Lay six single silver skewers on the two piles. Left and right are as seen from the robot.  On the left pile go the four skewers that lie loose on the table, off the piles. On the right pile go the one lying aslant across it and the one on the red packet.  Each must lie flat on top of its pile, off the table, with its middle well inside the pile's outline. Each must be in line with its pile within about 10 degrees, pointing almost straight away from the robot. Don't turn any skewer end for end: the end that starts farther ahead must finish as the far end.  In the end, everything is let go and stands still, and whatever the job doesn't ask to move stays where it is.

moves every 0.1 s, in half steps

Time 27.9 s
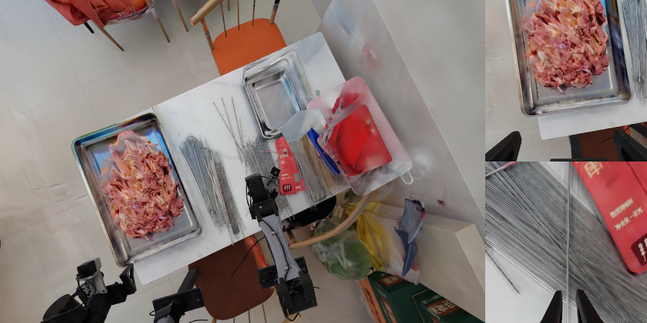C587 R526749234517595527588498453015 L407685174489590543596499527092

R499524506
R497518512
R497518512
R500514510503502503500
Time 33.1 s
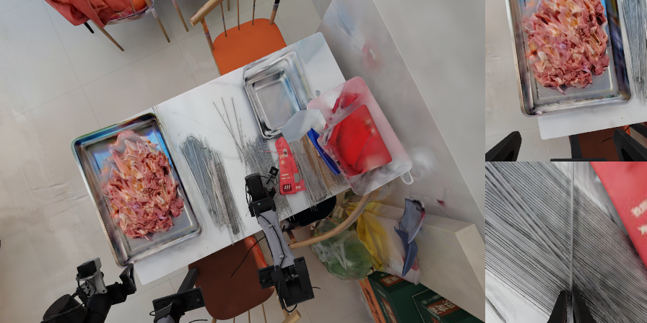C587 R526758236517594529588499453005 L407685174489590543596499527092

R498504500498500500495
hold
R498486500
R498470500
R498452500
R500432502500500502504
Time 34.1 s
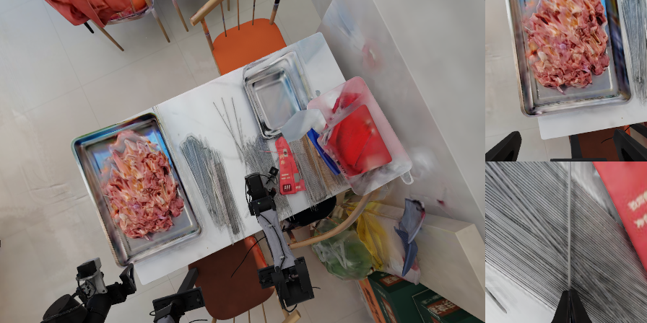C587 R525757234516595525588497453002 L407685174489590543596499527092

R499444514508500500500
R499444514510500500500
R501448515510500500500
R502464509508500500500
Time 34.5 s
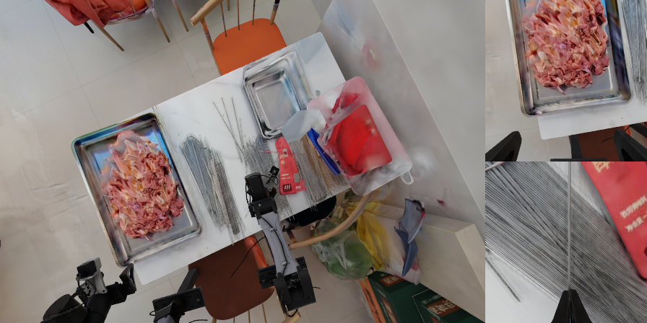C587 R525751236515595529588500453002 L407685174489590543596499527092

R503486503
hold
R504504499
R504504501
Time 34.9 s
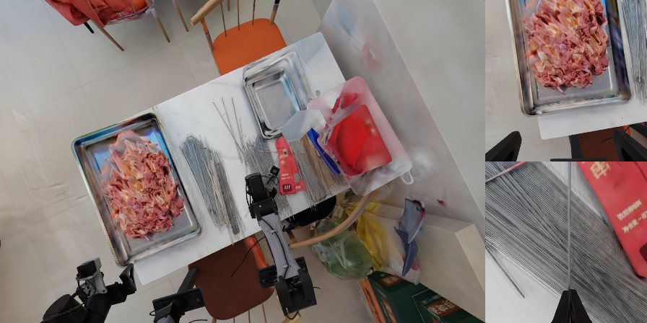C587 R525749236515594529588500453002 L407685174489590543596499527092

R504504501
R502504500
R502504500
hold
hold
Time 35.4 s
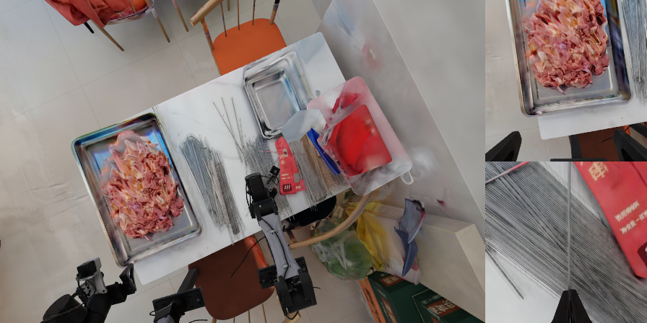C587 R525749236516594529588500453002 L407685174489590543596499527092

hold
R500504500
R499502504498484500500
R499500506498470500500
R498500510498456500500
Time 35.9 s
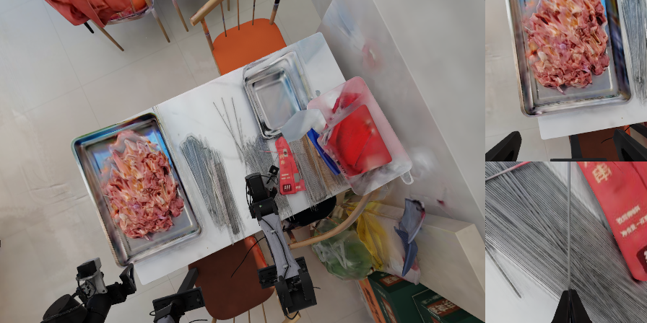C587 R526749236516594529591497459002 L407685174489590543596499527092

R497498514500448502500
R490498516500444506500
R486498515500440506500
R482494516502438509500
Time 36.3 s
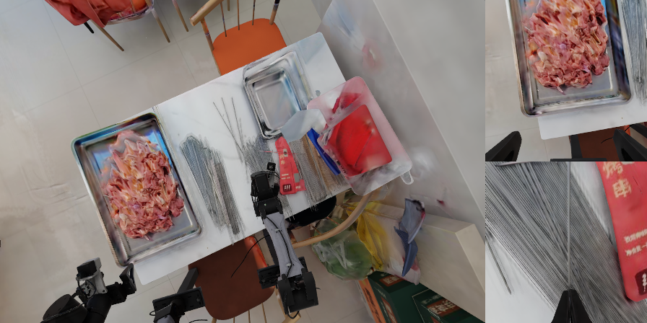C587 R527750238510595530598495482002 L407685174489590543596499527092

R481492518504438509500
R479494517504438509500
R479494517506438510500
R478496515506438510500
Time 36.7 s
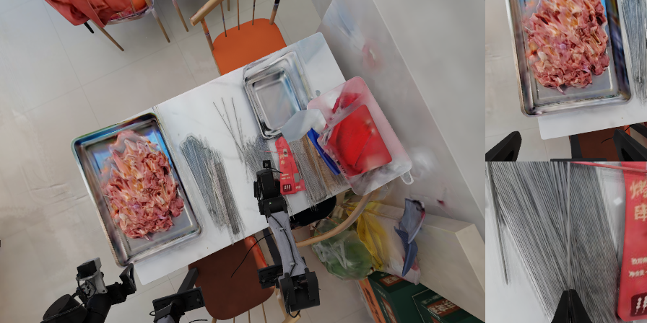C587 R527750239502595530600495508002 L407685174489590543596499527092

R479498517505438512500
R480508516503448511500
R480516516503458511500
R477518517504470509500
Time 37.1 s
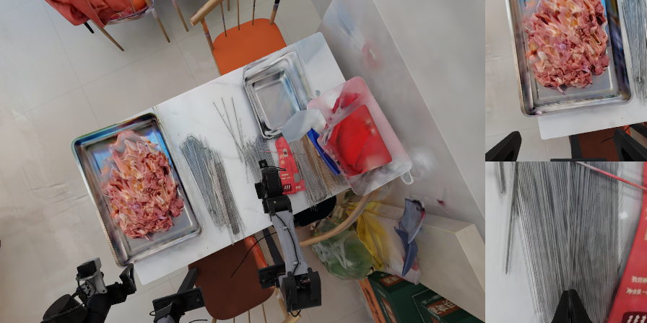C587 R527750240495595530596496529002 L407685174489590543596499527092

R478522515504480509500
R481526512503486511500
R481526510503490511500
R482530506501492511500
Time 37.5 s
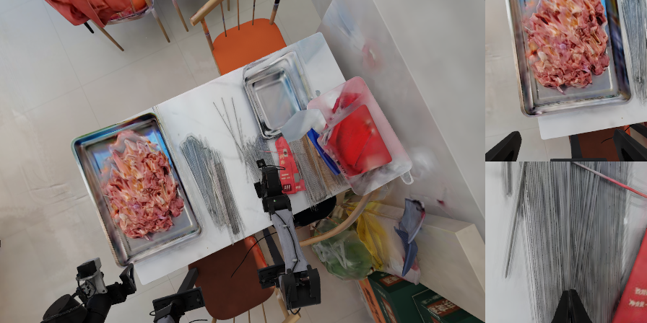C587 R526752242493595531594496533002 L407685174489590543596499527092

R485534502500494510500
R485530502500494510500
R485524502500494510500
R485518502500494510500
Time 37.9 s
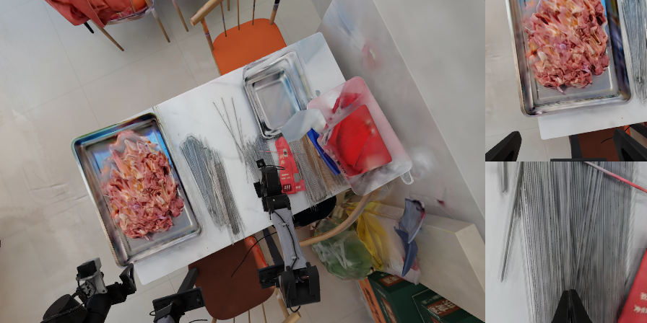C587 R526753242493595531594496534002 L407685174489590543596499527092

R485518502500494510500
R485518501500494510500
R485518501500494510500
R490516500498496508500
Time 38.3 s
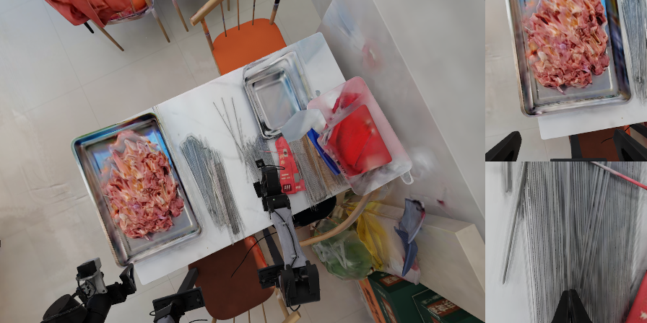C587 R525755242490595530594498535002 L407685174489590543596499527092

R492508500499498506500
R495502503
hold
hold
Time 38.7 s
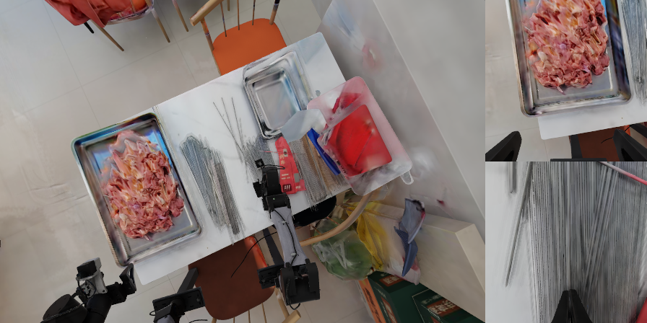C587 R524756242488595530593501536002 L407685174489590543596499527092

hold
hold
R502478500503494497514
R502458500505486495513
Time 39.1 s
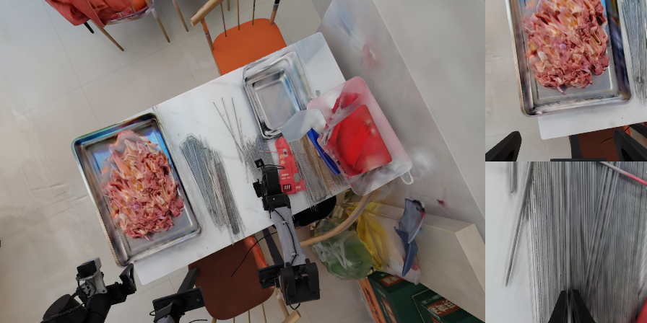C587 R524756242488595530593500537010 L407685174489590543596499527092

R512436511510474492509
R522416520513464491500
R526412529519456490500
R523420531521450491500
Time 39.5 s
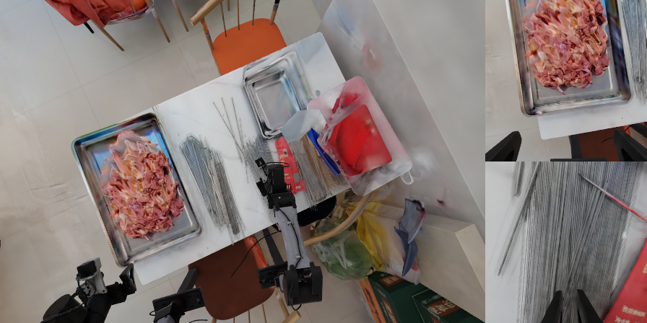C587 R528750245487594533586494551014 L407685174489590543596499527092

R521440522519446488500
R521452524519446488500
R524458529519444488500
R524460535521444489500
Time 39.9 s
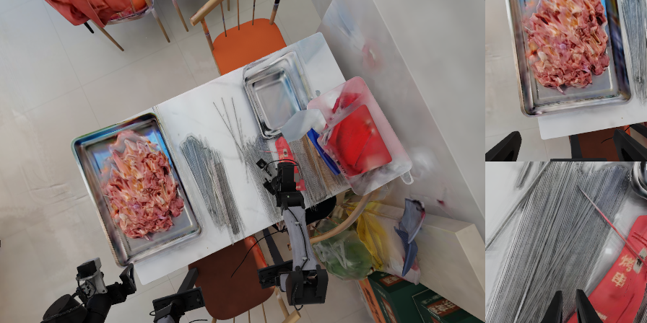C587 R533747249483592536571486569014 L407685174489590543596499527092

R525466539521444489500
R523476539519444488500
R523486539517444488500
R522488536517442488500
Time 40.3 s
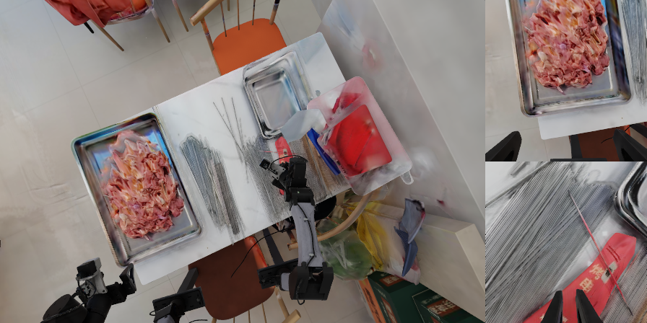C587 R539745255479589539550475583014 L407685174489590543596499527092

R520486536519442490500
R518486533519442490500
R517488531517444490500
R516492529515446491500
